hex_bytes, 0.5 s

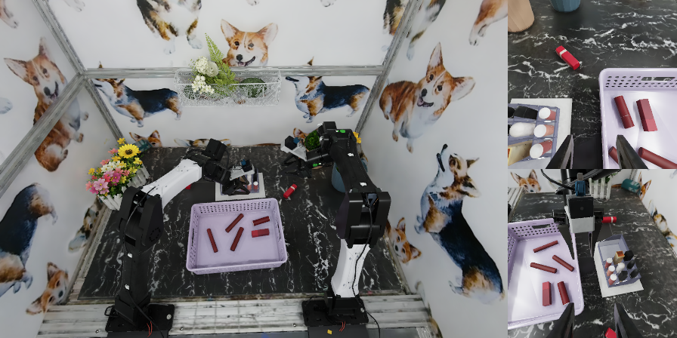R 105 640 535, -84 54 6, 7 -1 100, 37. L -27 741 525, 76 65 1, 7 -6 -100, 40. Camera 889, 0 77 64, 100 0 0

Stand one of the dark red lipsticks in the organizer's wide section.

8008008008008008009A575FB7191A84163F7D6902
